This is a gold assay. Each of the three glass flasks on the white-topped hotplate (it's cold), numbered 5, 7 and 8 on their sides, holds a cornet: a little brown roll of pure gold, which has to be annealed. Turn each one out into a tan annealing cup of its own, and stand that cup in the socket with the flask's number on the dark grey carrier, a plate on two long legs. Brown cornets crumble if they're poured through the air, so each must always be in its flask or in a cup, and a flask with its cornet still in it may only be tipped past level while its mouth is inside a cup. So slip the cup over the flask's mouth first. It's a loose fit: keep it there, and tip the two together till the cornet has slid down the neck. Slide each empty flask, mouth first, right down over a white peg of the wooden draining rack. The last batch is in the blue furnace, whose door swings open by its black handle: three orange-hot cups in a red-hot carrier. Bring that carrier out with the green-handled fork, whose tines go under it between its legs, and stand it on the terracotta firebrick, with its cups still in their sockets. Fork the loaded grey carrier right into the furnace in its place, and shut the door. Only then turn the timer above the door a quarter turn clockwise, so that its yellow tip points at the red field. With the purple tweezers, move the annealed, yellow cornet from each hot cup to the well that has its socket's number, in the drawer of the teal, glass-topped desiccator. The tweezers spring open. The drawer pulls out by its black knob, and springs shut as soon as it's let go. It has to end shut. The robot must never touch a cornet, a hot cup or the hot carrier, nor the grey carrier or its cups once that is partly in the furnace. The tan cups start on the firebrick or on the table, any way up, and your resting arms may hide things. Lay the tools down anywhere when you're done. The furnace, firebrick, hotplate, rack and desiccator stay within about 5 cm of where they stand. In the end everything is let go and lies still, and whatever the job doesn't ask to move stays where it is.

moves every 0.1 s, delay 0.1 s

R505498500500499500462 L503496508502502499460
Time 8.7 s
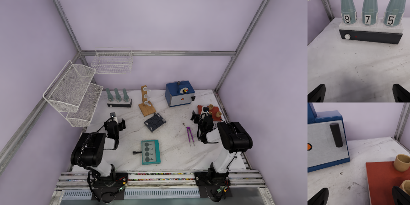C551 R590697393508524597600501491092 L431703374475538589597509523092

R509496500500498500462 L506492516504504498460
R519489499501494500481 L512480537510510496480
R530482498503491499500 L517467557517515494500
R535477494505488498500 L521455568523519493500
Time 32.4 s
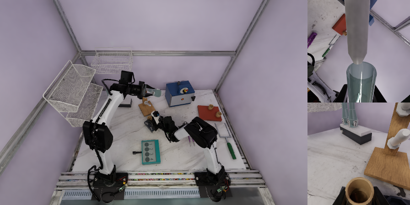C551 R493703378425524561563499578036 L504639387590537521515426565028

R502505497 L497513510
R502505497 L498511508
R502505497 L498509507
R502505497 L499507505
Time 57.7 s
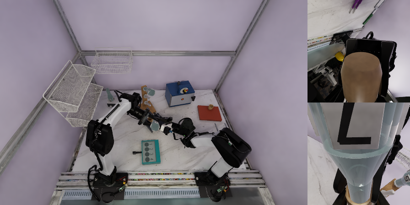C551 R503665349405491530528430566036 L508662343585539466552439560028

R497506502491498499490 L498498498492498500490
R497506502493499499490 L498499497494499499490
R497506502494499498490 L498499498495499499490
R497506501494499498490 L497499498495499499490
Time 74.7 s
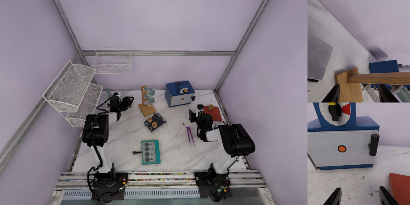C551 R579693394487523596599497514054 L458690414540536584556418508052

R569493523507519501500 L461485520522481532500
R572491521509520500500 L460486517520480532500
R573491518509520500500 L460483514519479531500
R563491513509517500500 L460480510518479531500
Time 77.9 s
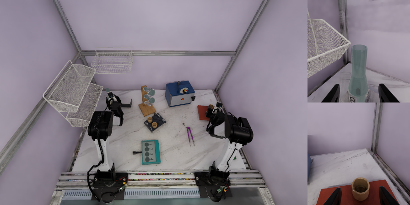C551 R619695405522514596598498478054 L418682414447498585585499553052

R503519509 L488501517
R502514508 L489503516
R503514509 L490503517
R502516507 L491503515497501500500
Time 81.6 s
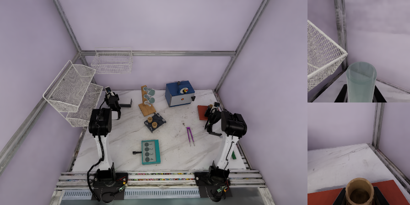C551 R621705412522517596597498478036 L411682426447499585585499553028

R500500500501500500489 L501499500500501500488
R500500500501500500489 L501499500501501500488
R500499500
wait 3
R500494501 L502492498
R501488501 L502485497
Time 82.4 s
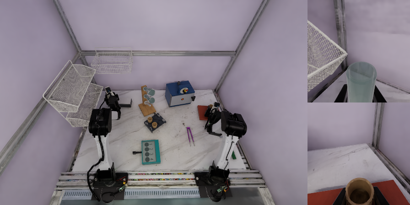C551 R621705412522516596597499478036 L411682426447498585585499553028

R499474500 L511482483
R496459499500499499490 L520479468
R482452493500494494490 L529477463498503499490
R470450487502489489490 L538474467498507499490
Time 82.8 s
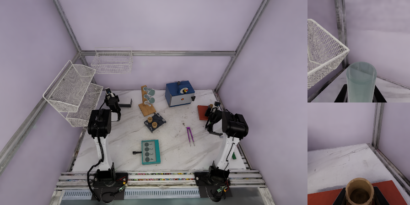C551 R621703412522518596597499478036 L413682423448500585585500552028

R453464477501483483490 L545472481495515498490
R441476472500479479490 L548473489492521498490
R436478471502476476490 L554478492489527497490
R436471472506474474490 L559485489486530496490
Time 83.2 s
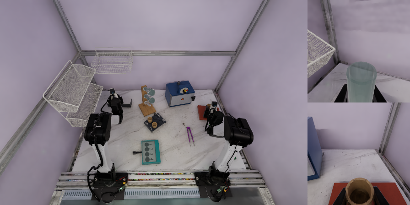C551 R611694405514517598599489488036 L425677416459505591591501541028

R436465477511473472490 L564496482483532494490
R435462480514472471490 L566503476481533494490
R433463486516471470490 L566508467480533492490
R432464489517470470490 L565511461480533492490
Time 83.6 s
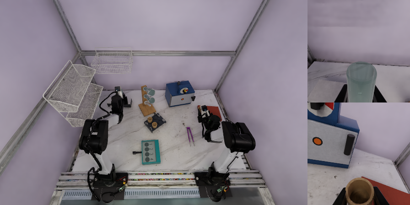C551 R589691395489515598592464516036 L444673413492520598600499509028

R430464493520470469490 L563513453480532490490
R428464495522470469490 L562514448480532489490
R426463495525470470490 L560513441479531488490
R426460496528470471490 L558511436479531488490
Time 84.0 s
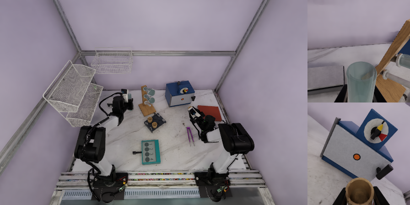C551 R570687391466510594574442533036 L460676403520536591598490482028

R426462492530471472490 L554508430479531487490
R427466488531471473490 L551506426478530486490
R428471482532472474490 L547504422477529485490
R430472479533472476490 L545502418476529484490
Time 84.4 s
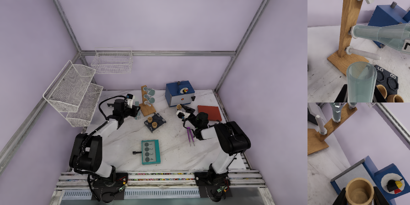C551 R544678388438500579542416533036 L477679384553548570585470456028

R431472474535473478490 L541499414475529484490
R432471470536473480490 L537497411474528483490
R435473466537474482490 L533493411473527483490
R438474463538475484490 L530492412473525483490
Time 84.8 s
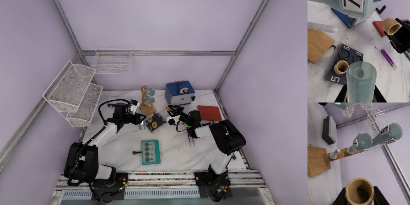C551 R523673380418494557517402514036 L488678364575549544566448445028

R448480462533478487490 L534492431477520486490
R457484462529482490490 L537493448482515490490
R471490465521488493490 L535494467487509493490
R480493468515492496490 L529495480491505495490
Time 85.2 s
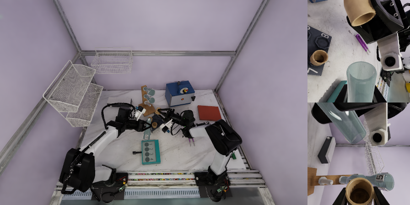C551 R507669368407491536505401488036 L499676347587545520548432445028

R490494474510496498490 L517496490494502497490
R496493478508498499490 L508499494496500498490
R499487486507499501490 L502500496497500500490
R500481493508500502490 L501500496
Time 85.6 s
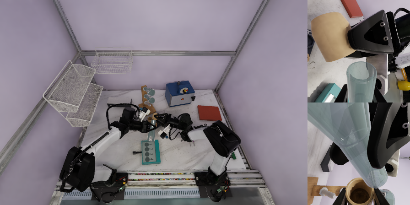C551 R503673360405493529502401483036 L505675344589543516545428447028

R501481496507501502490 L501501495
R501483497506501502490 L501501495
R501483497506500502490 L501501495
R500484497505500502490 L500501496
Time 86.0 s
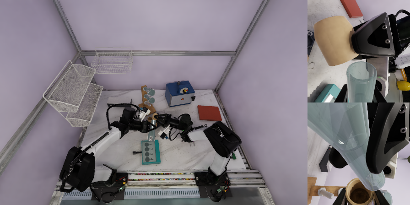C551 R503672359405493529502402482036 L505675344589543516544428447028

R500486497505500502490 L499501496
R500491498503500501490 L499501497
R500496500 L499500498
hold
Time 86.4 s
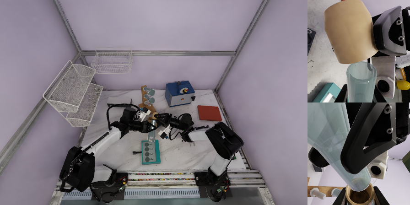C551 R503668359405489529504403477036 L505675344589544515545427448028

hold
hold
L500498500
hold
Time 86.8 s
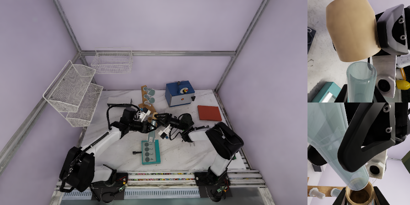C551 R503668358405489528504403476036 L505675343589544514545427449028

hold
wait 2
R500501500
R500501498
R499501496 L501500499501499499490
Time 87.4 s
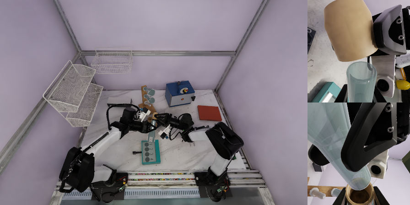C551 R503668359405489529504403477036 L505675343589544515545427448028

R499503493
R498504490500501500490 L501501500
R499506489 L502502501
R500505490 L502503502
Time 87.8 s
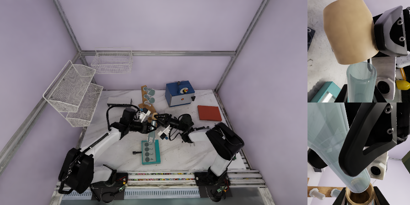C551 R502668357405489529504403477036 L505675343589544515545427448028

R501503492 L501505502
R501502492 L501505503
R500501491 L501505503
R500500490 L501505503
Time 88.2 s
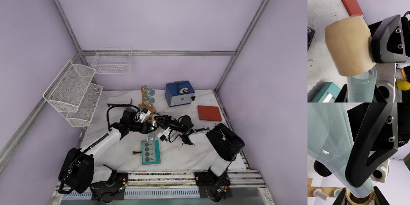C551 R502669355405491530503402478036 L505675343589543515545427448028

R500500490 L501505503
R500500490 L501504502
R500500491 L500504502498499500490
R500500491 L500503501493499500490
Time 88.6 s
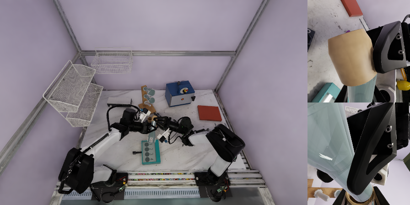C551 R502670354405491531503402478036 L505675343589543515544427448028

R500500491 L500501500488499501490
R501500492 L500498499484500502490
R501499492 L500495497480500503490
R500498493 L499493495479501503490
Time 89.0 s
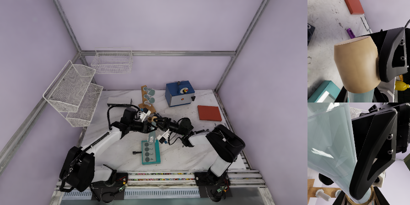C551 R502670353405491531502402478036 L506675343588545513546424454028

R500499493 L499493492478501503490
R500499493 L498495492482501502490
R500500493 L498496492484501501490
R500500495 L498496492485502500490
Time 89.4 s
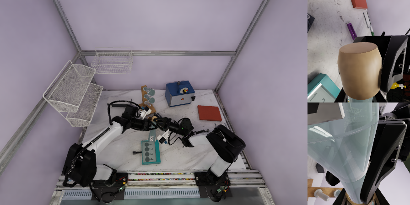C551 R502670352406490531503403477036 L506673343586550507549420466028

R500500496 L499496494488502499490
R500499498 L499496495491502499490
L499497494493501499490
L499497496494501499490
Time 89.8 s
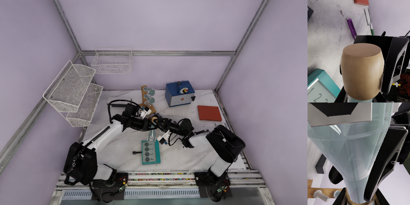C551 R502670351405489530503403477036 L506673342586551503550418471028

L499497496494501499490
L499497496494501499490
L499498497495501499490
L500499498497501499490
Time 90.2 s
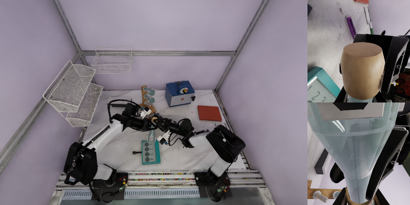C551 R502670351405489530504403476036 L505672341586551501549417473028

hold
hold
hold
hold
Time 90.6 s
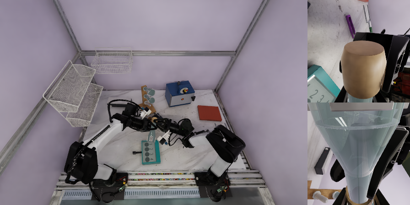C551 R502670351405489529504403476036 L505672341586550499548416475028

hold
R500501501498500500490 L500499501499499500490
R500501500496500501490 L500498501497499500490
R500501500492499502490 L500497500493499501490
R500500500488498504490 L500496499490498502490
R500500499485497505490 L500495498486498502490
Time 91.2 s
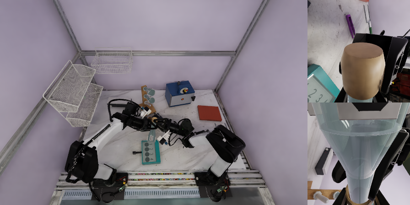C551 R502670351405489529505402478036 L505672341586551498549416479028

R500500499482496506490 L500495496484497502490
R500500499480496506490 L500494496481497503490
R500500499479496507490 L500494494480497503490
R500501499477496507490 L500494494478497503490
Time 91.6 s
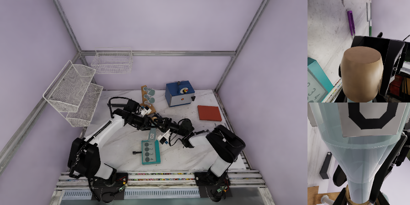C551 R502669350405488529510401493036 L506670342585552493552415492028

R500501499476495507490 L499494493476497502490
R500502499474495507490 L499493493475497502490
R500501499473495507490 L499493493474496502490
R499501499473496507490 L500492493473496502490
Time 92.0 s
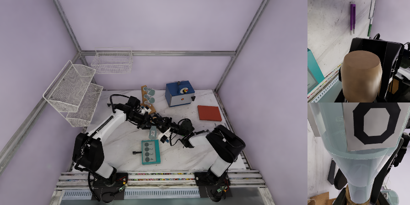C551 R502668350405488529517402513036 L506668342584552486554416511028

R500501500473496506490 L500491493473496501490
R500501500473496506490 L500491494473496501490
R500501501473497505490 L500490494473497500490
R500502501473497504490 L499491495474497500490
